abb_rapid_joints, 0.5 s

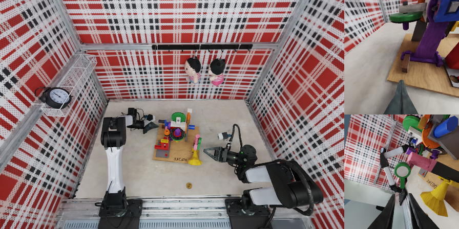R joints 8 80 6 73 -66 66, 220 -118 174, 28 96 -1, 37 -11 -92, 29. L joints 2 140 93 -26 68 78, 476 158 35, 13 -93 -35, -99 -10 -10, 0. Camera -126 56 880, 64 0 -77, -1 -100 0
T_ROB_R: MoveAbsJ [7.9,79.9,6.3,73.3,-65.6,66.3], vmax, fine, tool0;
T_ROB_R: g_MoveTo 29.0;
T_ROB_L: MoveAbsJ [1.5,139.8,93.2,-26.4,68.3,78.5], vmax, fine, tool0;
T_ROB_L: g_MoveTo 0.0;

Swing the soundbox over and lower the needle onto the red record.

T_ROB_R: MoveAbsJ [12.4,82.3,8.1,74.1,-61.3,66.2], vmax, fine, tool0;
T_ROB_R: g_MoveTo 30.0;
T_ROB_L: MoveAbsJ [1.5,139.8,93.2,-26.4,68.5,78.5], vmax, fine, tool0;
